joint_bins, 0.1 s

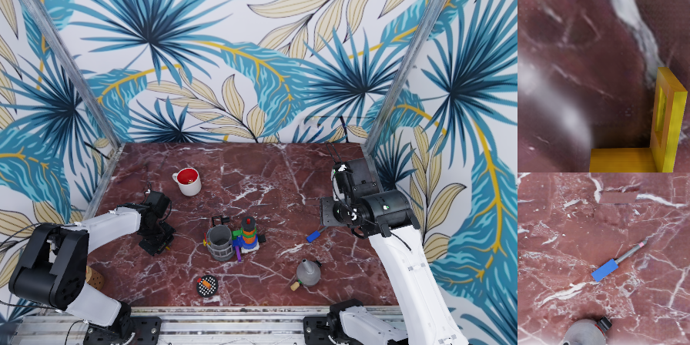R joints 14 63 81 -79 8 12, 233 -269 288, 50 0 -87, 0 -100 0, 57. L joints -13 91 46 -40 2 -69, 249 240 18, 5 -5 -100, 82 -57 7, 21. Camera -109 -65 883, 62 -1 -78, 0 -100 1

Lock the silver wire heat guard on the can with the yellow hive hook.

128 128 128 128 128 128 156 128 128 128 128 128 129 46
